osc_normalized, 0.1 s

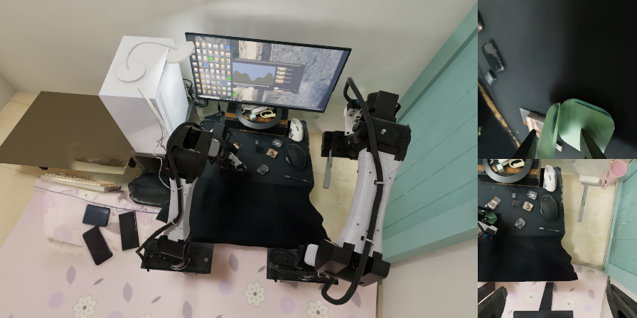R 274 -249 425, 45 0 -89, -1 -100 0, 92. L 444 70 35, 36 -32 -87, -65 58 -49, 38. Camera -131 8 1062, 48 3 -88, 7 -100 1

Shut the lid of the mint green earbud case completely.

[0.000, 0.000, 0.000, 0.000, 0.000, 0.000, -1.00, -0.023, 0.007, 0.000, 0.008, 0.027, -0.001, 0.09]
